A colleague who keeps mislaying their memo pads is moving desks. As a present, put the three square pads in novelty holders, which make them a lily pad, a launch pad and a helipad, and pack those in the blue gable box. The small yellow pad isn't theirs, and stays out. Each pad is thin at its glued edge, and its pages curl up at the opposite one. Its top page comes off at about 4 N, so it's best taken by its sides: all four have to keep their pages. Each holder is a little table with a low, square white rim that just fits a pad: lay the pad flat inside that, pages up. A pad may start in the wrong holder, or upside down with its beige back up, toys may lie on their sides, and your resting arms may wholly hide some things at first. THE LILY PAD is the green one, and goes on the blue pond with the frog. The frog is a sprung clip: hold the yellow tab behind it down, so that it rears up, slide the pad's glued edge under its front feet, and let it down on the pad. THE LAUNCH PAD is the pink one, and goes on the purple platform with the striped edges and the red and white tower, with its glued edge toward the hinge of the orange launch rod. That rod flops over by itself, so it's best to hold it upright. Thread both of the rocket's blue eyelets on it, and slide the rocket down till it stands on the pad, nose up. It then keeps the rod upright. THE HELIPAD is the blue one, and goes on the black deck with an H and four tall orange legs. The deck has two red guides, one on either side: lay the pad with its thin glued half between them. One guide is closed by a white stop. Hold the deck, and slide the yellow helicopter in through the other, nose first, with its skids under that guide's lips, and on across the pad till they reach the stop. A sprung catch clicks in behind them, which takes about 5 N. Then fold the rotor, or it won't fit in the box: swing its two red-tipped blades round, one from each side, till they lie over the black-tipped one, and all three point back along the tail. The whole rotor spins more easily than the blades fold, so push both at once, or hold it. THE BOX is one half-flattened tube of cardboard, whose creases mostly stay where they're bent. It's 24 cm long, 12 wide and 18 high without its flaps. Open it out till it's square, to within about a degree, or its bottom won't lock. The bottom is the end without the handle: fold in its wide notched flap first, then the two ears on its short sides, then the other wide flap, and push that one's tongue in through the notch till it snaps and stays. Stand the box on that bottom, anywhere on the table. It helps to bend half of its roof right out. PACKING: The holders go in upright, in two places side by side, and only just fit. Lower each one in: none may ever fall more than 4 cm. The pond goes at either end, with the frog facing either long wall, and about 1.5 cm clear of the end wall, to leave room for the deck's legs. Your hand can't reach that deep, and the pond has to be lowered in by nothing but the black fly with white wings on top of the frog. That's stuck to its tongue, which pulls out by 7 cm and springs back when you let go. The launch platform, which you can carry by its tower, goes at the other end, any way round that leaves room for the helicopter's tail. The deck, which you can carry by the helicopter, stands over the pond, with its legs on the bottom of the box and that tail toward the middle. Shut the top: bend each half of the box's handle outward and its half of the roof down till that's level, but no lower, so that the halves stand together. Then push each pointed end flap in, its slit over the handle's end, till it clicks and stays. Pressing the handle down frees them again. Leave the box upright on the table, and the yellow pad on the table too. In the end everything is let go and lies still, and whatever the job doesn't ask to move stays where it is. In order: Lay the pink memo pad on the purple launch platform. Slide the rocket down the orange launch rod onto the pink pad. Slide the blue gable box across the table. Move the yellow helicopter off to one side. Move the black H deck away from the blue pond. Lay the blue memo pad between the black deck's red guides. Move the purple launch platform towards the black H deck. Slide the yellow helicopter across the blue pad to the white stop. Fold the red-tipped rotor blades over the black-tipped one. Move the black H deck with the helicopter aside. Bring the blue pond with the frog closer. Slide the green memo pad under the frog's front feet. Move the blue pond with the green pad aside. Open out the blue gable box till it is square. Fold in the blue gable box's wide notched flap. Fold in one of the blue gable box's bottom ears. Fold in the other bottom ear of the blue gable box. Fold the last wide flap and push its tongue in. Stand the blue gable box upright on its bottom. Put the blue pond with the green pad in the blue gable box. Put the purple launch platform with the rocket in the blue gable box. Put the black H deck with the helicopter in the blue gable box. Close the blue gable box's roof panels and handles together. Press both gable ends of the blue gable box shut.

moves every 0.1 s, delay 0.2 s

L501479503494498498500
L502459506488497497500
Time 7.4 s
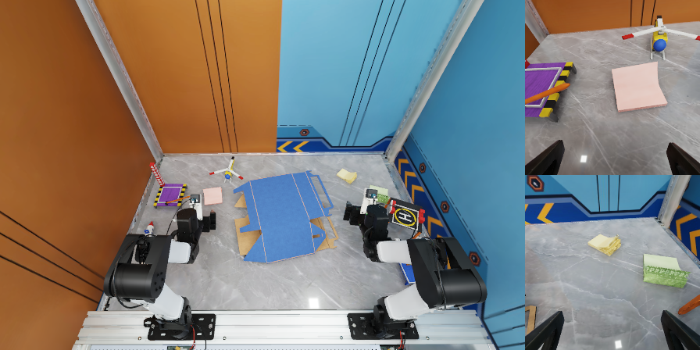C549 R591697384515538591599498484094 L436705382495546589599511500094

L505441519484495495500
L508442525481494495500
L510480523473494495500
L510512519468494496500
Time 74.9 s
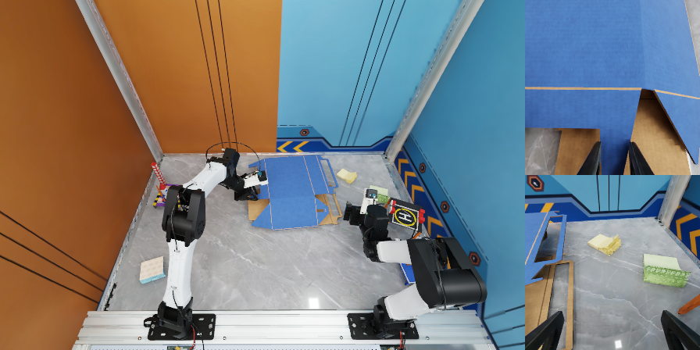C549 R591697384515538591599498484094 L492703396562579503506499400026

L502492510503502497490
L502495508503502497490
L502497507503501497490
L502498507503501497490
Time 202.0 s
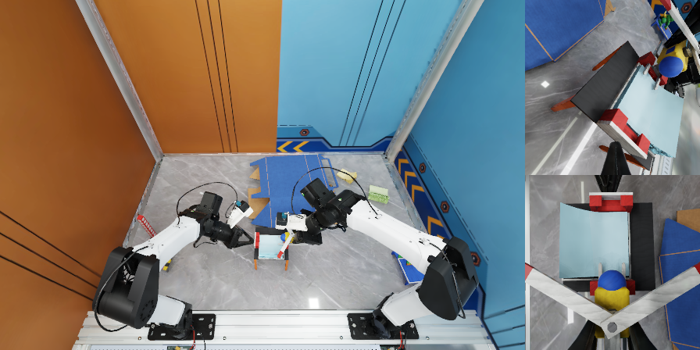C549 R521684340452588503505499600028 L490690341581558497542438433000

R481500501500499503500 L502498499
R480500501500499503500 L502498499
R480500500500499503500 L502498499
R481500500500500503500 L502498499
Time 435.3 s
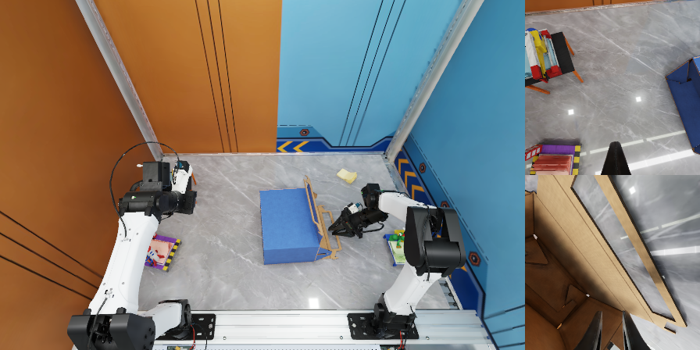C549 R560705358430572500561559448023 L442659363516580558598495480000

R495452474481519511509 L479505489491486506500
R494456472480519511506 L481504491494490505500
R493461471480519511507 L484503492495492504500
R492466472479519511505 L485503493495493503500
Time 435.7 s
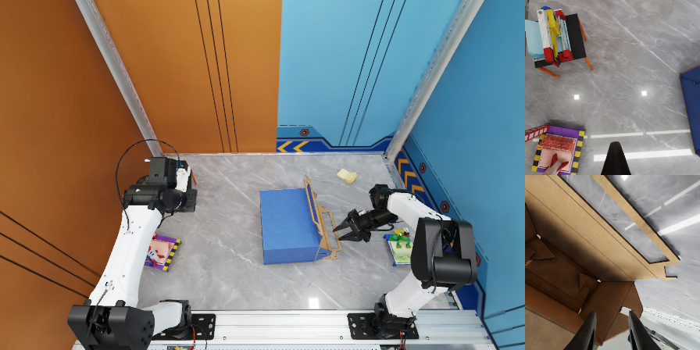C549 R561696349429570496550547428034 L440660362507584553600497492000

R491470476479520510500 L486503493496494503500
R490472480479520510500 L486502494496494503500
R488474485480520510500 L487502494496495503500
R487476489480521510500 L487502494496495503500
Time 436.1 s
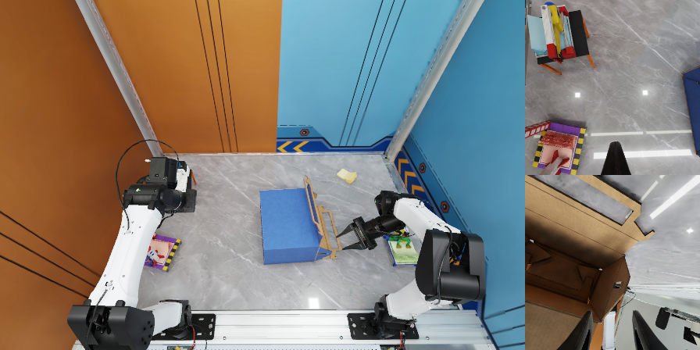C549 R561692340426567492536529412039 L439660361505585553600498494000

R485480494480521510500 L487502494496495503500
R483482498480521510500 L487502494496495503500
R480485502486516509500 L487502495496495503500
R478488506493512508500 L488501495497495503500
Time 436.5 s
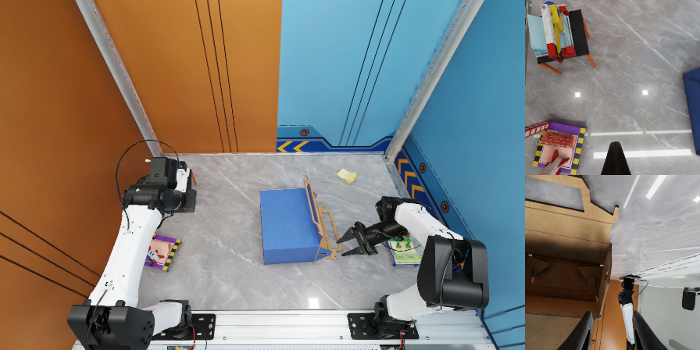C549 R560691335423563490520508402039 L439660361505585552600498494000

R477489508500508508500 L491501496498496502500
R478489509504507508500 L492501497499497502500
R477489511505506508500 L493501498499497501500
R476490511506505508500 L494500498
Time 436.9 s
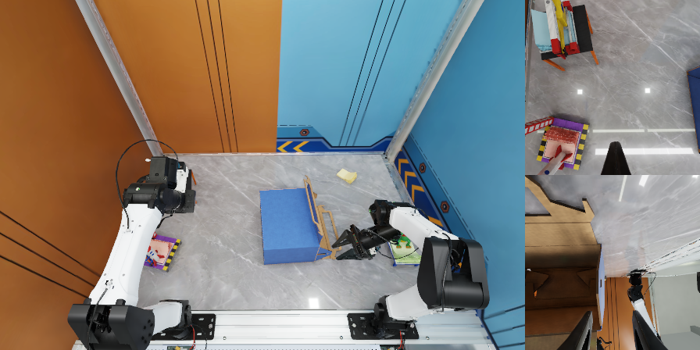C549 R555694333422562488512495401039 L438660360503586551600499495000

R475491512506505508500 L494500498
R475491512506505508500 L494500498
R476489512506505509500 L494500498
R477487513506504509500 L494500498
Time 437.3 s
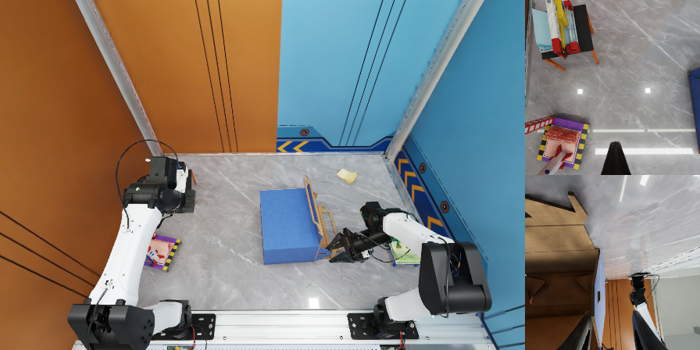C549 R550698332423562488510494401039 L438660360503586550600499496000

R480485513506504509500 L494500498
R483482512506503509500 L496500499
R485482511506503509500 L498500499
R485481509506502509500
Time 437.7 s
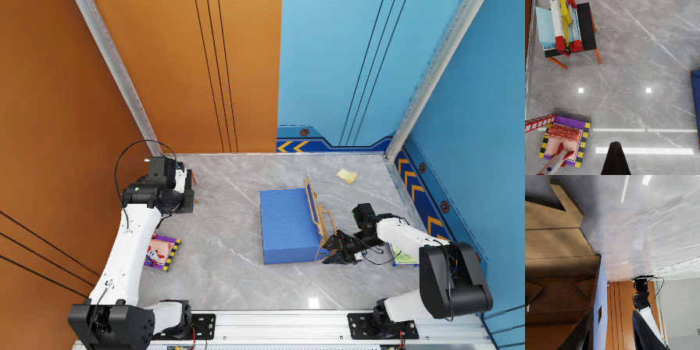C549 R546701333423562490509494401039 L437660360501587550600500497000

R484482508506502509500
R483482508506501509500
R484482508506501509500
R487481508506501509500
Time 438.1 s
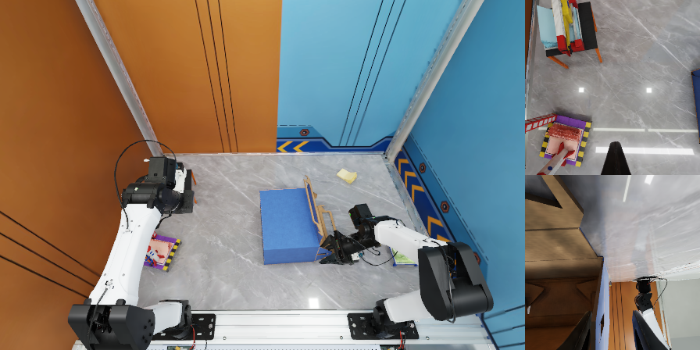C549 R544702333422562491507495400039 L437661360501587550600500498000

R490480508505501509500
R491479507505501508500
R491478507505501508500
R491478507505500508500
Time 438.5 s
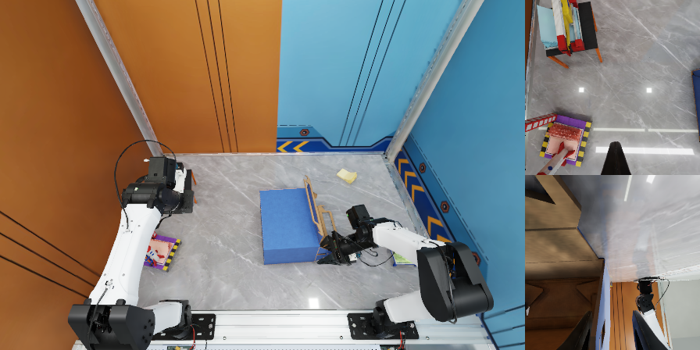C549 R542703333422562492507495400039 L436661360501587550600500498000

R492478506505500508500
R492478506505500508500
R492478506505500508500
R492479506505500508500
R492478506505500508500
R492479506505500508500
R492478506505500508500
R492478506505500508500
R500500500500500500500
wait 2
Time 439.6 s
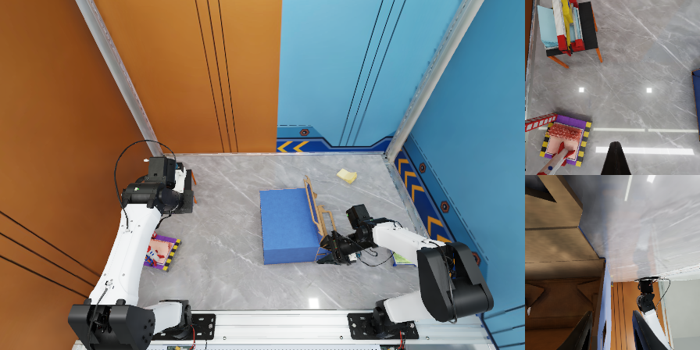C549 R542703333422562492506495400039 L436661360501587550600500498000

R496491502502500503500
R496490503502500504500
R498497501501500501500
R500500500500500500500
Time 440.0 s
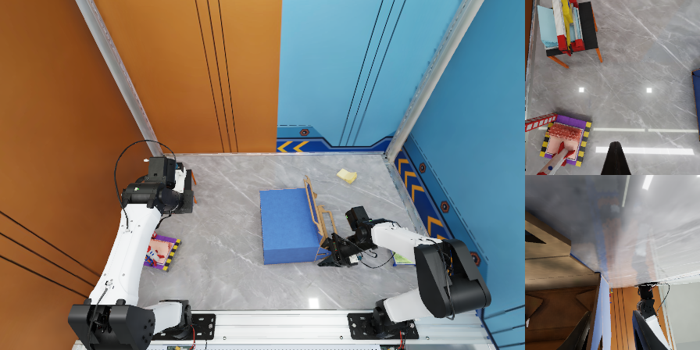C549 R544707332425565490506492400039 L436661360501587550600500498000

hold
R498496501
R497496501
R497495501
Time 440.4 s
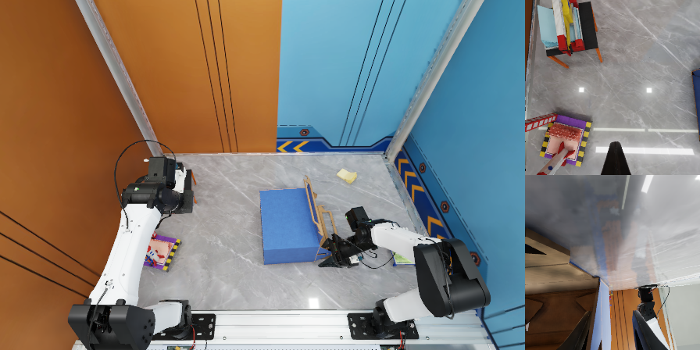C549 R544708332426566490505491401040 L436661360501587550600500498000

R497496501
R497495501
R497495501
R497495501
R497496501
R497495501
R497495501
R497495501
R497495501
R497496501
R498496501
R498496501
R498496501
R498496501
R498496501
R498496501
R498496501
R498496501
R498496501
R498496501
R498497501
R499497501
R499498501
R499498501
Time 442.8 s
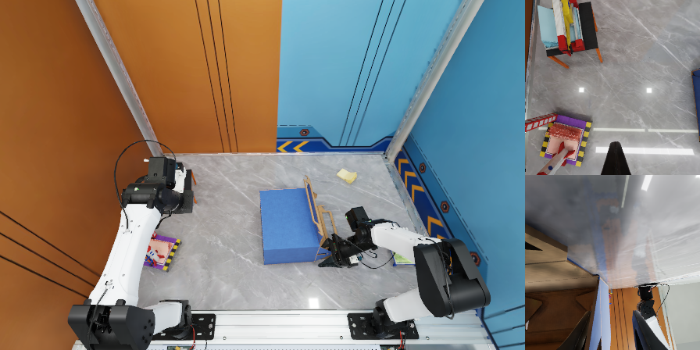C549 R544707332425566490506491401040 L436660360501587550600500498000

R499498501
R499498501
R499498501
R499498501
R500498502
R500498502
R500498502
R498494503502500502500
R497490504503500504500
R495486505504500505500
R494484507504500506500
R496488506503500504500
R496488507503500504500
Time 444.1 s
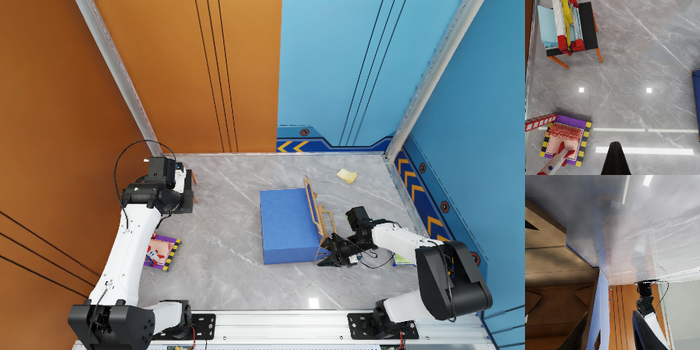C549 R543705332423563491506493400040 L436660360501587550600500498000

R496488506503500504500
R496488507504500504500
R496487507504501504500
R496487507504501504500
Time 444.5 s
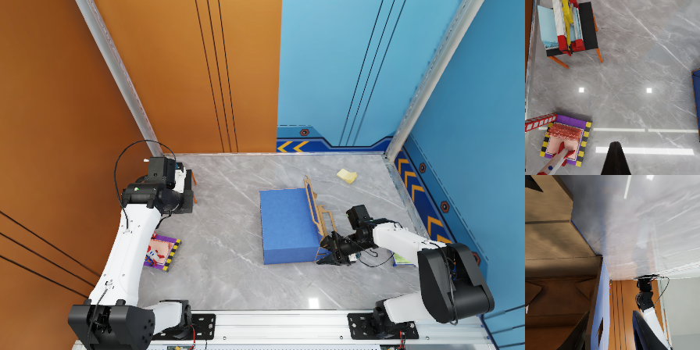C549 R542702333421560492507495400040 L436660360501587550600500498000

R495487508504501504500
R496489507503500504500
R497492507503500503500
R498494506503500502500
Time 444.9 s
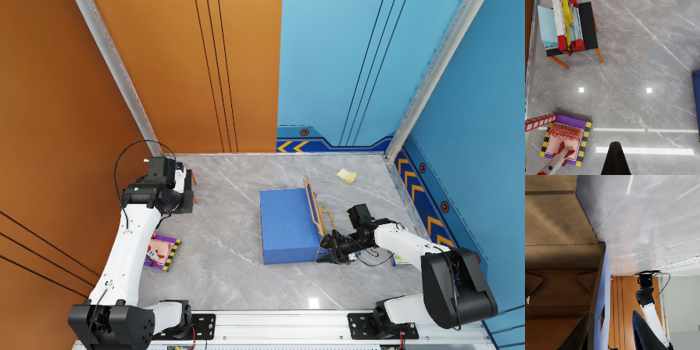C549 R541700333419558493507498400040 L436660360501587550600500498000

R499496506
R499496506
R499496506
R499496506
R499496506
R499496506
R499497505
R499498503
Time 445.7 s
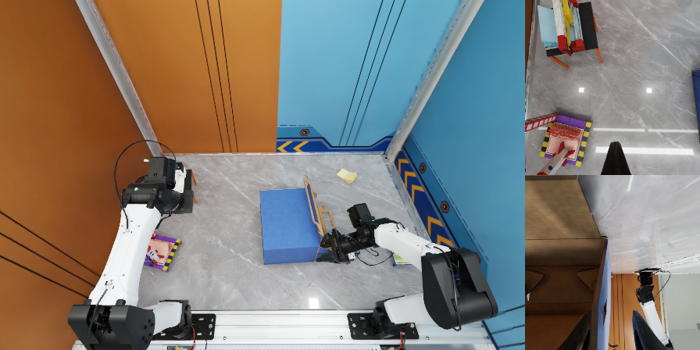C549 R540699334418557493507498400040 L436660360501587550600500498000

R500499502
hold
hold
R500499501500500500460
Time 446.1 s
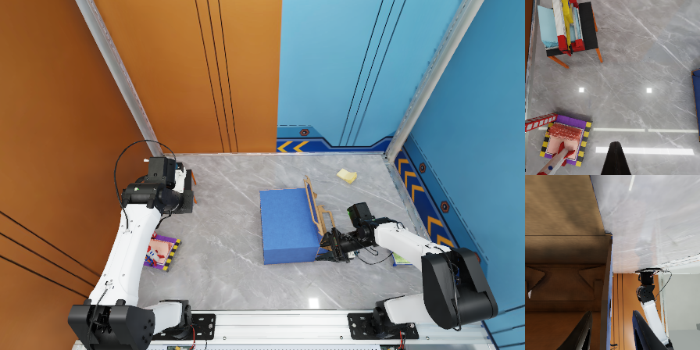C549 R540698334418557494507500400040 L436660360501587550600500498000

R500499501500500500460
R500500501500500500482
hold
hold
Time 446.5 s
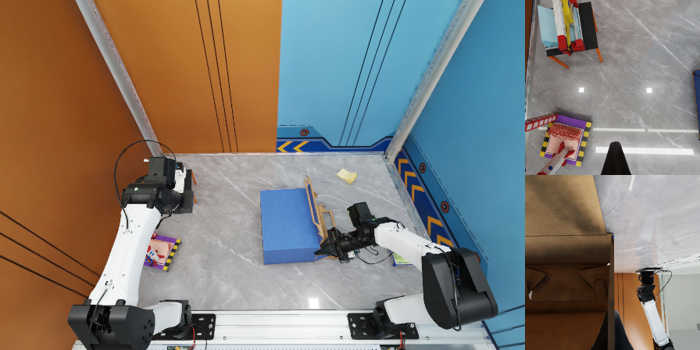C549 R540698335418557494507499400003 L436660360501587550600500498000

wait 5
R500489500502498498498
R500477500504496496498
R500472501509493492498
R501473500513489489498
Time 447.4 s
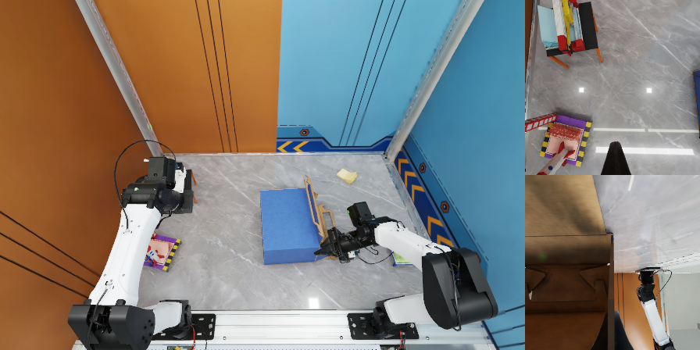C549 R540697335418557494507499400003 L436660360501587550600500498000

R502480496514487487498
R504485495513487485498
R505487495514487484498
R506485497515486484498
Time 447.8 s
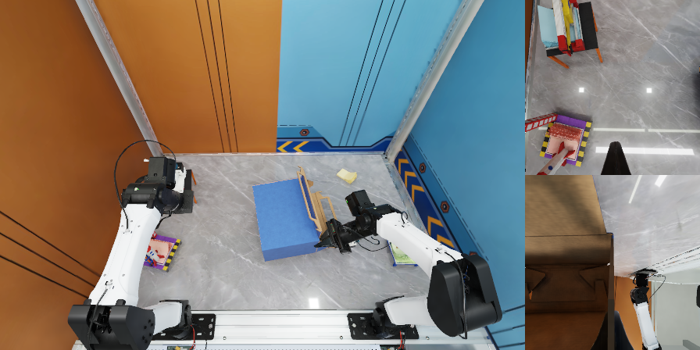C549 R539688337424565493517510402003 L436660360501587550600500498000

R506483499516486484498
R507483499516486484498
R507486499516486484498
R507487499516486484498
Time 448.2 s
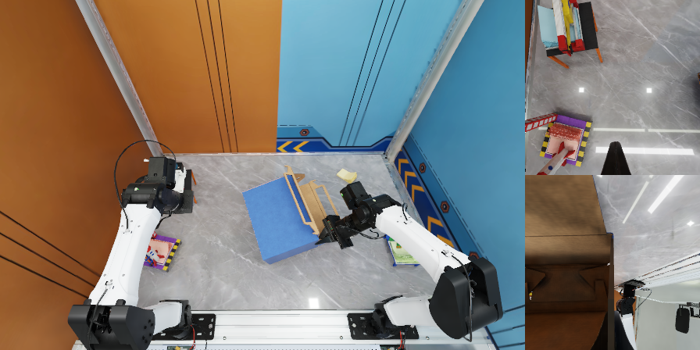C549 R539682336435575493533520407003 L436660360501587550600500498000

R507488500516487484498
R507487502517487484498
R508488503517487484498
R508488504517487483498
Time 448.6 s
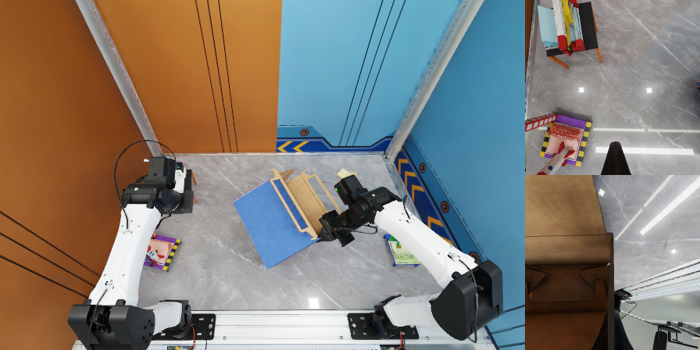C549 R539677336446584496549527417003 L436660360501587550600500498000

R508489505517487483498
R508490506517487483498
R508492507517488483498
R508494508517488483498
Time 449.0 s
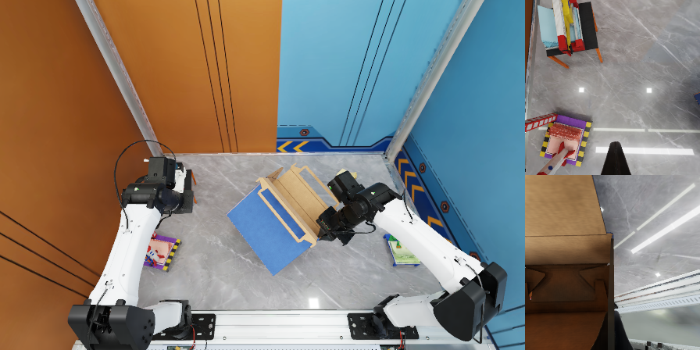C549 R539672336458591502564531430003 L436660360501587550600500498000

R508495509517488483498
R508495510518488483498
R507495511518488484498
R507496512519488484498
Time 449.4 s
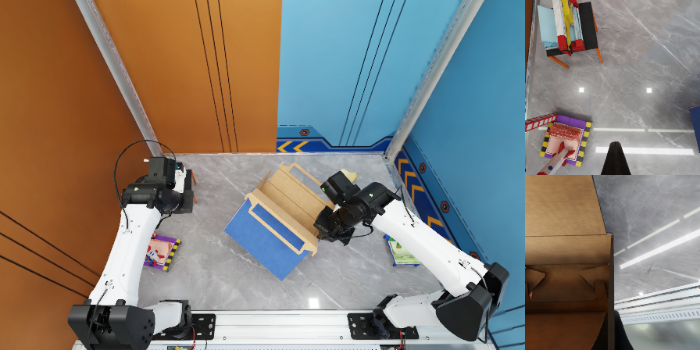C549 R539670336470595510578531445003 L436660360501587550600500498000

R506495513519489484498
R506494514520489484498
R506495514520489485498
R506495515521489485498
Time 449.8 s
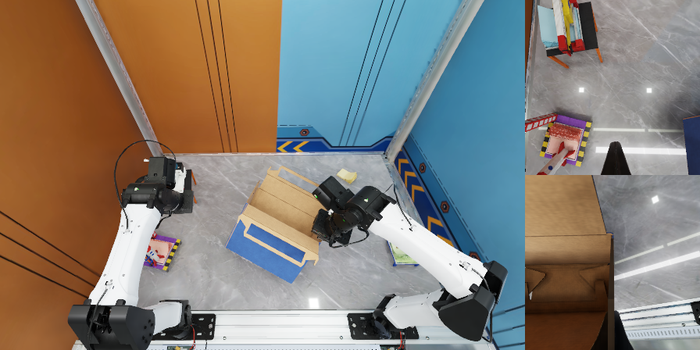C549 R540670336481596519589525461003 L436660360501587550600500498000

R505496515522489485498
R505498515522489486498
R506499515522489486498
R506500516522489486498
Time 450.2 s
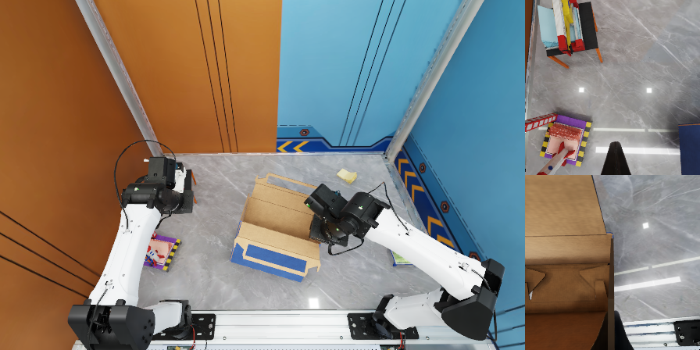C549 R540670336491595530596517478003 L436660360501587550600500498000

R505498516522491488498
R505498516521492489498
R505498516518495491498
R505497515515497493498
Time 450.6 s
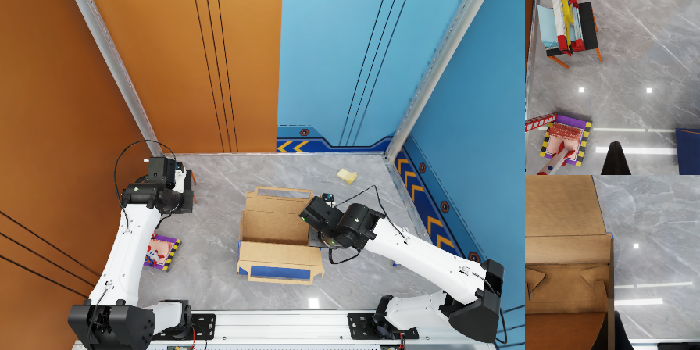C549 R540672337496591542600506495003 L436660360501587550600500498000

R504496513512499495498
R504495511510501498498
R504495510509502499498
R504495509508503500498
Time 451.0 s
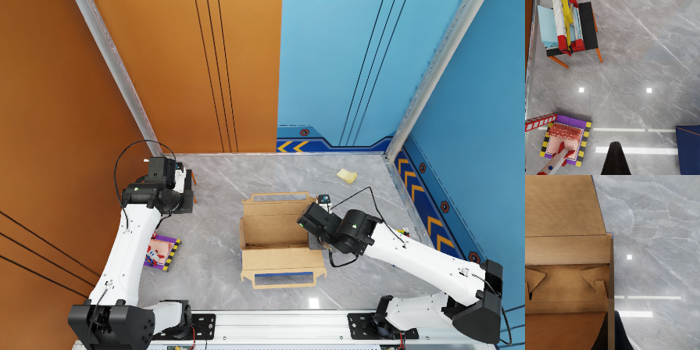C549 R540673338499587549600500502003 L436660360501587550600500498000

R503494509508503500498
R503494508508503500498
R503494508508503500498
R503494508507503500498
R504495508507503500498
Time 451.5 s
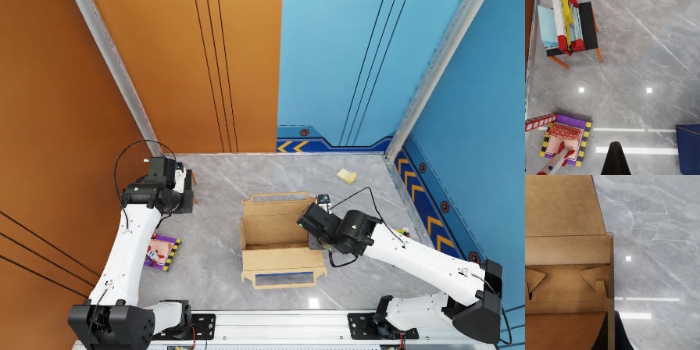C549 R540673339500587550600499502003 L436660360501587550600500498000

R504495508507503500498
R504495508507503500498
R504495508507503500498
R503495508507503500498
R503495507506503501498
R502495506505502501498
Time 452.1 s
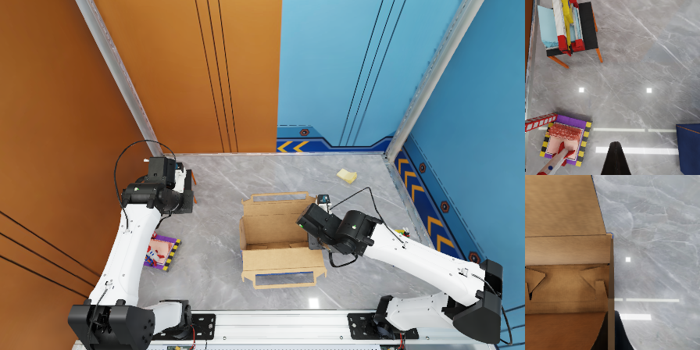C549 R541673339500586551600499502003 L436660360501587550600500498000

R501497504504502501498
R501497504503502500498
R501498504503502500498
R501498503503501500498
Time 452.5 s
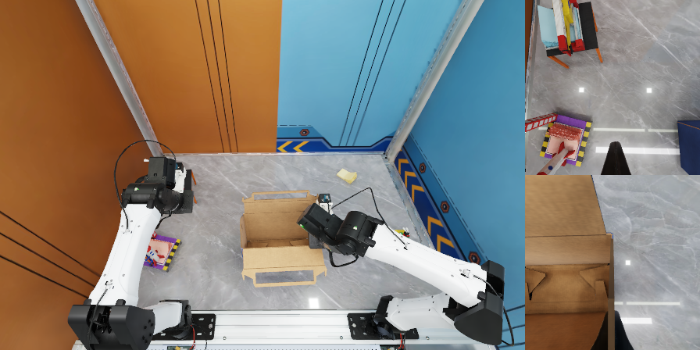C549 R541672340500585553600499501003 L436660360501587550600500498000

R501498503503501500498
R501498503
R501498503503502501498
R500498503
R500498502
R500498502
